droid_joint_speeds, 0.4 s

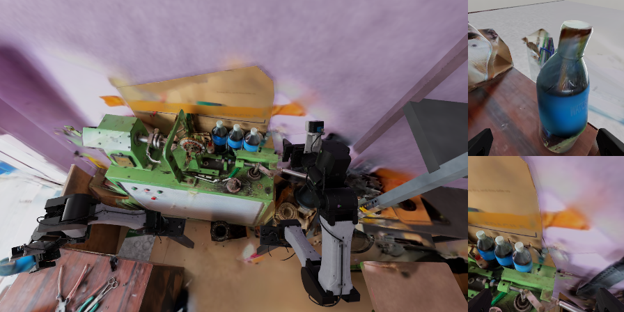R joints 8 49 87 -59 -2 -1, 230 -241 515, 92 16 -36, 17 -98 0, 94. L joints 103 118 43 56 -21 -10, -174 739 145, -56 77 -29, 80 60 5, 93. Camera -149 -46 1033, 51 2 -86, 8 -100 2

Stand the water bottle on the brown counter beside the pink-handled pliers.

[0.00, 0.00, 0.00, 0.00, 0.00, 0.00, 0.00, -0.11, 0.04, 0.38, -0.76, -0.53, -0.63, 0.00]
